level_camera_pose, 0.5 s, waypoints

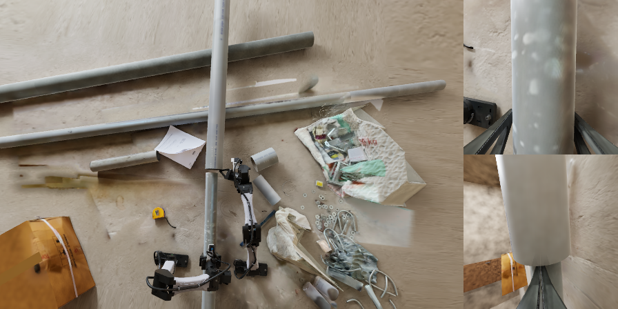R -63 1329 201, -83 40 40, 42 91 -4, 0. L -130 1378 -298, -16 89 43, 98 18 -1, 77. Camera 1459, 0 97 23, 100 0 0
R484832300417540540542591496000 L468845176484589543598518499077

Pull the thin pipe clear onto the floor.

R484832301417540539542591496000 L470844151492588546600507504037
